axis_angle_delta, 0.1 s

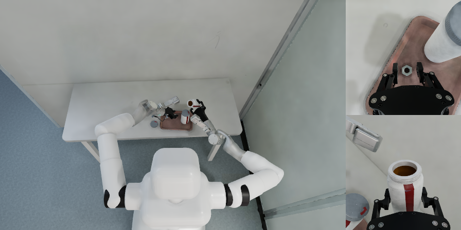R 567 -138 185, 91 41 4, 27 -67 69, 53. L 588 -19 41, 31 -63 -71, -90 -44 0, 32. Camera -147 31 1257, 51 -3 -86, -1 -100 2

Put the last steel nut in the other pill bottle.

right position: 0.0 0.0 0.0; gripper: 1.2
left position: 0.1 -0.1 -0.5; rotation: -1.00 -0.09 0.03 0.5; gripper: 3.3
